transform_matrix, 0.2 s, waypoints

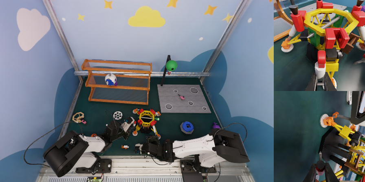R 144 -20 61, 67 26 -69, 67 17 72, 14. L 220 83 75, 54 -72 -43, -79 -61 2, 13. Camera -138 74 882, 64 -2 -77, 0 -100 2
right matrix: -0.305 0.675 0.672 0.144 0.950 0.169 0.262 -0.020 0.063 0.719 -0.693 0.061; gripper: 0.014
left matrix: 0.276 -0.792 0.545 0.220 -0.327 -0.610 -0.722 0.083 0.904 0.022 -0.427 0.075; gripper: 0.013

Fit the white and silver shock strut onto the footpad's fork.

right matrix: -0.304 0.675 0.672 0.144 0.950 0.167 0.263 -0.020 0.065 0.719 -0.692 0.061; gripper: 0.000
left matrix: 0.289 -0.779 0.557 0.217 -0.321 -0.627 -0.710 0.081 0.902 0.026 -0.431 0.075; gripper: 0.000
